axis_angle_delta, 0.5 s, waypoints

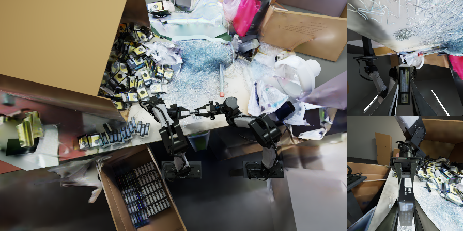R 310 150 137, -9 100 -3, 98 9 17, 22. L 307 200 129, 16 -87 -46, 98 10 16, 22. Camera -53 281 1437, 26 0 -97, -1 -100 0

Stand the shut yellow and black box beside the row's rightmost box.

right position: -0.3 0.0 -0.1; rotation: -0.04 0.31 0.95 1.1; gripper: 2.0
left position: -0.3 -0.5 0.3; rotation: 0.05 -0.99 -0.14 0.3; gripper: 2.0
